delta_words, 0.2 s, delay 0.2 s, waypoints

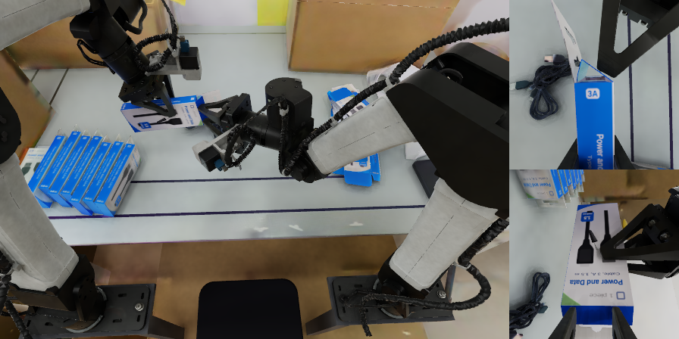R -88 409 397, -88 17 45, -13 -99 11, 31. L -160 400 410, 42 91 -2, 4 -4 -100, 22. Camera 554, 2 83 55, 100 -2 0

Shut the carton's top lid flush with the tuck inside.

R up 2 away 4 tipaway 1 cw 1 close 1 L near 1 tipleft 1 close 3
